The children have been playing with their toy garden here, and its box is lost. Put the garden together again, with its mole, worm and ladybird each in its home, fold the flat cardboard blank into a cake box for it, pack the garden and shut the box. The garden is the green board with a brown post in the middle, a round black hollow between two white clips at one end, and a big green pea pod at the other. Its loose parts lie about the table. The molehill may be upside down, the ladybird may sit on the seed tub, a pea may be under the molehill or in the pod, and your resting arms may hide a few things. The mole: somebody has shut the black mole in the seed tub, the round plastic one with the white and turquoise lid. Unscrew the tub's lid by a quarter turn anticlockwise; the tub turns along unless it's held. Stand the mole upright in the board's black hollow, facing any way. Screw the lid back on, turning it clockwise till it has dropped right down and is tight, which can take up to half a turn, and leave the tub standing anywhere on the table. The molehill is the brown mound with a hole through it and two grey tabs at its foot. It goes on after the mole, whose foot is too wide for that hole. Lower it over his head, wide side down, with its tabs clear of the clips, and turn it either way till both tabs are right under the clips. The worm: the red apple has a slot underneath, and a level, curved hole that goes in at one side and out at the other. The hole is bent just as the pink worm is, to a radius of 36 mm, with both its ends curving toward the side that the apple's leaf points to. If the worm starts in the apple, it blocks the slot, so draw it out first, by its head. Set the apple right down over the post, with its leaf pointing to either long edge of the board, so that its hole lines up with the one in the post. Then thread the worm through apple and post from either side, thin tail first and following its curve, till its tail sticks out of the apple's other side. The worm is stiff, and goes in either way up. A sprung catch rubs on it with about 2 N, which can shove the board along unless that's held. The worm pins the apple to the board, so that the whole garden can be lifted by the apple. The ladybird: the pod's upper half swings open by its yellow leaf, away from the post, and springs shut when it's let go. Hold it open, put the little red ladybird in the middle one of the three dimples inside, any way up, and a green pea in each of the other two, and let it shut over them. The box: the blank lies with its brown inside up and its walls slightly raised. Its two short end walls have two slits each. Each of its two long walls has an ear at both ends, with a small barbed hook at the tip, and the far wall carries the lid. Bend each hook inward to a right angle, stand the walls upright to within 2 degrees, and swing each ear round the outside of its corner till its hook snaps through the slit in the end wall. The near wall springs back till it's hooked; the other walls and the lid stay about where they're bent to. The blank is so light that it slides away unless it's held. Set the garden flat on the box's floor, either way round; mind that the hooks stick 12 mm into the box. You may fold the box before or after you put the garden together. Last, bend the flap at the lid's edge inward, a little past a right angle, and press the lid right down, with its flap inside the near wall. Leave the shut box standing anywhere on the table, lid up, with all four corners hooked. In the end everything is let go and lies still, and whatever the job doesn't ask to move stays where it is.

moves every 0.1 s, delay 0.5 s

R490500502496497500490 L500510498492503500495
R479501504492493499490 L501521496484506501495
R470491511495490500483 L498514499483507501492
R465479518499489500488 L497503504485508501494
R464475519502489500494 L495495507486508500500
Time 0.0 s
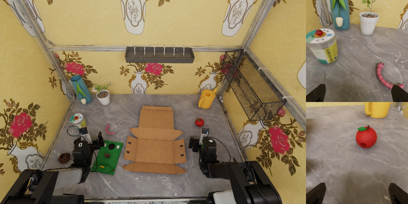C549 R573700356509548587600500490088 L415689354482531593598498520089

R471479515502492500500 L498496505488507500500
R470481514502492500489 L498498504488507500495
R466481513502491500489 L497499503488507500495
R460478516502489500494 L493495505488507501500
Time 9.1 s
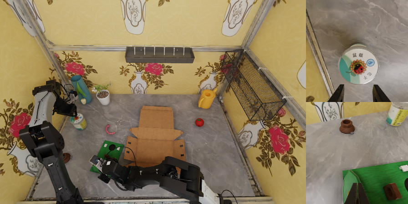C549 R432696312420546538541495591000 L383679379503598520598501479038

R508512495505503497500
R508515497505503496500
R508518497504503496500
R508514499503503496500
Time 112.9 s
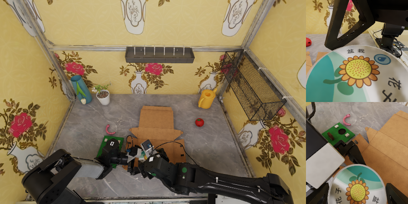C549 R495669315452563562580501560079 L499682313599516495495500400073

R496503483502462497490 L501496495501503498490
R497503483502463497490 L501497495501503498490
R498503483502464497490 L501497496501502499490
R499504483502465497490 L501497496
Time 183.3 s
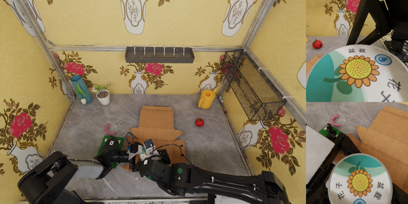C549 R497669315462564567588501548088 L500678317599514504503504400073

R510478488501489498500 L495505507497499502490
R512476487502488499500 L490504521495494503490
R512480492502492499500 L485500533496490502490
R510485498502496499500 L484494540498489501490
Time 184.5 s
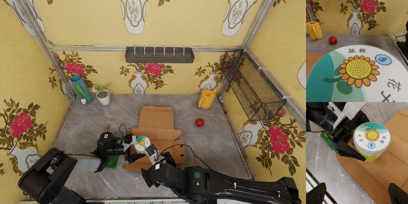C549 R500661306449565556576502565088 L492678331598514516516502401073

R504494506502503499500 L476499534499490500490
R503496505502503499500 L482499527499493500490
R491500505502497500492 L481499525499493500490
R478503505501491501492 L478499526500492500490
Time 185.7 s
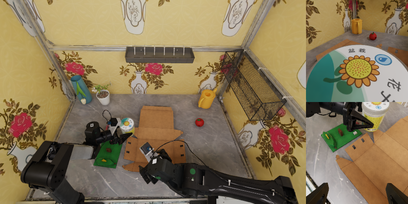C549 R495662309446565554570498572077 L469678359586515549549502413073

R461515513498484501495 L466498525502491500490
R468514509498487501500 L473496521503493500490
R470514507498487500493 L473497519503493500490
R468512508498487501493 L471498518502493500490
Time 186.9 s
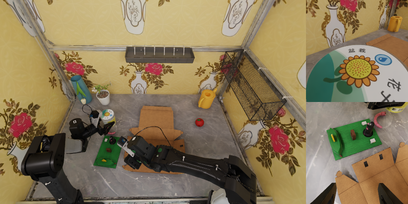C549 R473678322442574534546495589055 L437682377566516574575500434073

R475517507496489499500 L462500512503492501490
R481518504496490499500 L466500511503493501490
R483520501495491498495 L466502509502493501490
R483521502495490498495 L466502507502493500490
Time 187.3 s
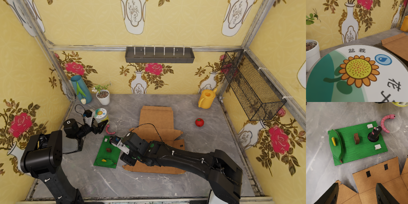C549 R466681325442576529539495592049 L425685380557516580582500442073

R480521504495490498500 L460503507502492500490
R484520503495491498500 L466502506503493501490
R486521501494491497495 L467503505503493501490
R485520501494491497495 L466504504503493501490
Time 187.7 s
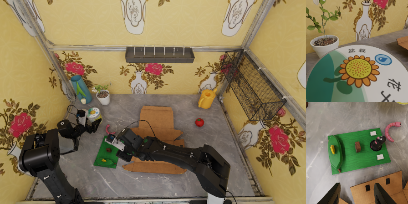C549 R459684329440576525532495595044 L413686383548516586587500451073

R483521502494491497500 L461506504503492501490
R487521500494492498500 L465504503502493501490
R488523500494492497500 L472507502503495501490
R488523499494492497500 L481509502503498501490
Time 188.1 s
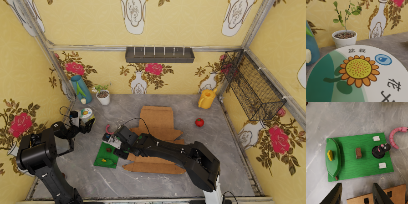C549 R454687332440577520526495596040 L401689384539516591592500461073

R487522501494492497500 L484511503503499501490
R491521498494493498500 L488508502
R495519496494494498500 L493504503503501502490
R497516495494496499500 L497503503504502502490
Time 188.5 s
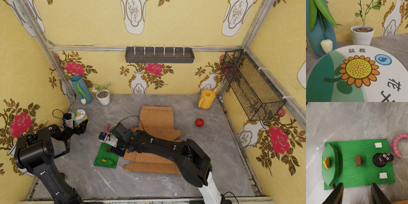C549 R449689334441579517521495598038 L389693383529516594595500470073

R497515496495496499500 L500505503503502502490
R497514496495497500500 L500504502503502502490
R498515495495497499500 L500503502502502501490
R499515495495498499500 L500502502503502502490
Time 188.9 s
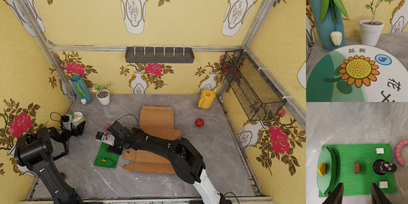C549 R445691336441580514516495599038 L384698383526516595596500474073

R499515495495498499500 L500502502502502501490
R499515495495498500500 L500503502
R499513496495498500500 L500503502
R500508497497498500500 L500502502
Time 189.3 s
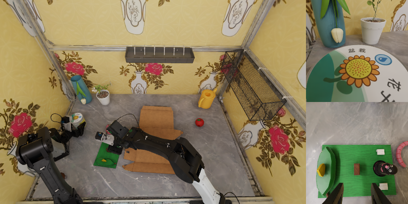C549 R445691336441580513515495599038 L384700383526516595597500474073

R500504498
hold
hold
hold
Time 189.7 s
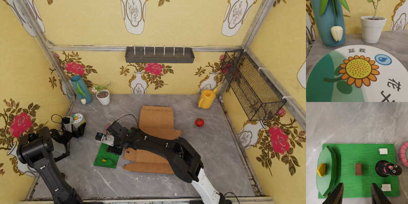C549 R445694336442580510514498599038 L384702383526516595597500474073

hold
L502501500
L503501499
L502501499
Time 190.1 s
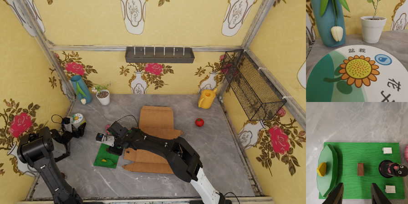C549 R444695335441580508513500599038 L384702384526515595596501474073

L502501499
hold
hold
hold
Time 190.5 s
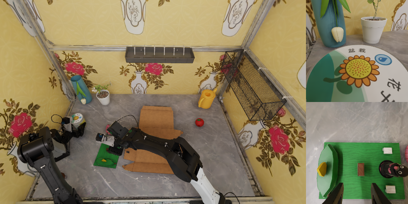C549 R444695335441580508513499599038 L384702384526514595596502473073

hold
hold
R496503503500500500494 L500501500499500500516
R492508506500500501494 L500501500499500500516
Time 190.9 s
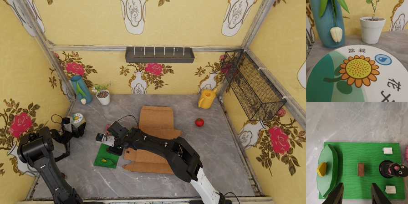C549 R445695335441580508513499599038 L384702384527514595596501472073

R486515509 L500501500499500500515
R481520511
R481517509 L499499491499501500500
R483511506 L499496483500503500500
R487503504 L496493470
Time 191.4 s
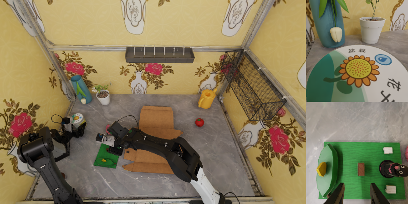C549 R444696335441581508513500599033 L384702384527514595596502472087

R488498504 L494488462
R490495504 L492488461495497498500
R492496504 L491493463489493496500
R493496503 L497496464483490494500
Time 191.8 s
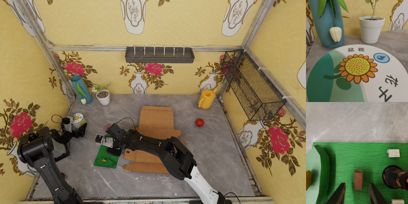C549 R441705337443582507513500599033 L384703382528515595596501471087

R493497503 L501499464479488492500
R494497503500501501467 L502502462476485491495
R494497502500501501467 L501506461475483490495
R496497502500501500487 L501510458473482490494
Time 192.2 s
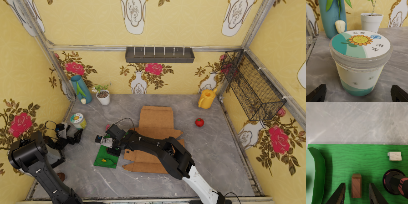C549 R440705338442581508513500599033 L380701370525519595597497475087

R498498501500501500489 L501514456471482489500
R498497498501501501489 L502514455471481489500
R498496496501501501489 L503514454470481488500
R499496488501502501490 L504515452470481488495
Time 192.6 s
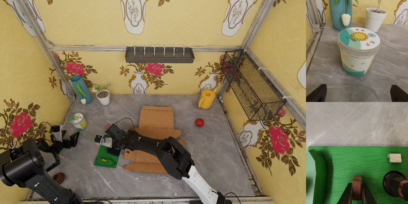C549 R439705338441580508513500599012 L380697360516533593598488487083

R500496481501502502490 L504515451469480487495
R503496472 L502511453470480488495
R505497464 L501506455472479490500
R506497459 L500504454473480491500
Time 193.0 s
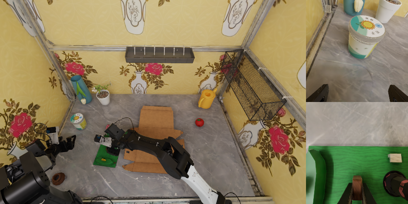C549 R439705339441581508513500599012 L380695350505551586598481506081

R507497458500500499490 L501504453473480491500
R509497461 L501503453474480491500
R510497464 L502502453474480491500
R512497464 L502501453475481492494
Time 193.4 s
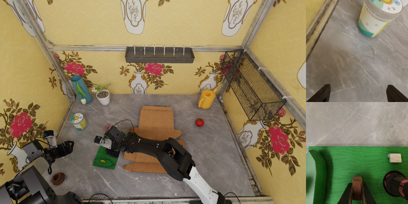C549 R439705334440579510517500599012 L381696339498571571593475527074

R512497463 L502500453475481492494
R512498466 L502499453475481493494
R512499471499500498490 L502498453475481493500
R511498480 L503499453475481493500
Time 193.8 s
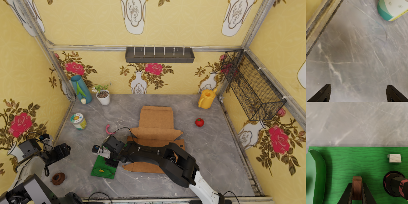C549 R440705322440579510515499599012 L381696328494585553585476548074

R511498487 L503501452474481492500
R511499491 L504504451473481491495
R510498491 L504504451473481491495
R510498492 L504503462479486494500
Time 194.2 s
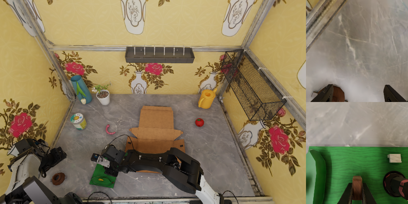C549 R441705312440579509515500599012 L380695317493594533574482565066

R510498492 L504500473485491497500
R510498492499500498521 L504498483491495499500
R510498492499500498521 L503497487493496499500
R508498493500500498517 L503498489494497500500
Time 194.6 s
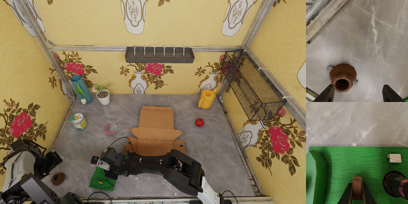C549 R441705311440579510515500599012 L380695307498599512561491579062

R503495498 L502498490495497500500
R500493502 L502499492496498500500
R499495503 L501498494
R500498503 L501498497
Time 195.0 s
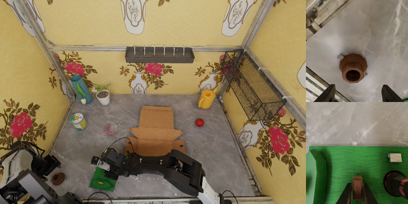C549 R443706309441580509515500599031 L380696303500600505556496582062

R500500502
R507493501
R512487499499500499500
R512486499
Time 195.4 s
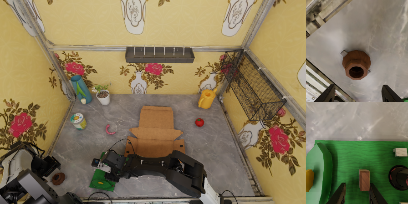C549 R444705308441580509515500599031 L380696301500600500555500584062

R510485499
R510490498
R511494498
R510495499
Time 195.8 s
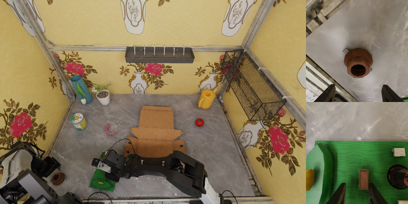C549 R445704308442581509515500599031 L381696300500600499554500584062

R509495500
R508496500
R508496501
R506498502
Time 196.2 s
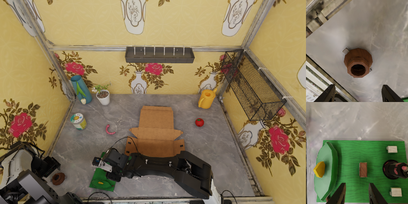C549 R448698307441580509515500599031 L381695300500600500554500584062

R505499502
R504499502500499500500
R503500502
R503500502
